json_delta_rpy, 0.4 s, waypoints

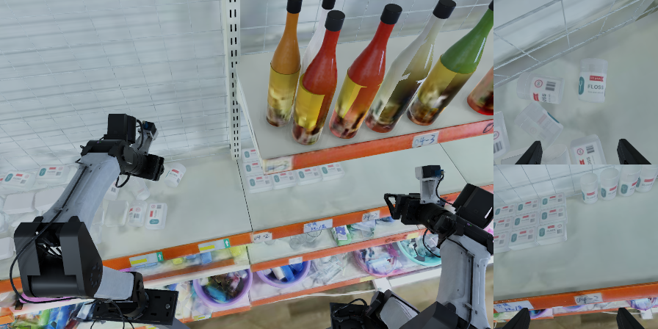R 286 -370 177, 75 24 -61, 17 -97 -17, 74. L 342 321 150, 44 -7 -90, -17 -99 -1, 64. Camera -112 27 885, 55 2 -83, 7 -100 2

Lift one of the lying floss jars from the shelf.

{"right": {"position": {"x": 13.6, "y": 161.4, "z": -19.3}, "rotation": {"roll": 14.0, "pitch": 3.5, "yaw": 11.0}, "grip": 0.77}, "left": {"position": {"x": 36.4, "y": -30.0, "z": -95.8}, "rotation": {"roll": -0.2, "pitch": 0.3, "yaw": -6.0}}}
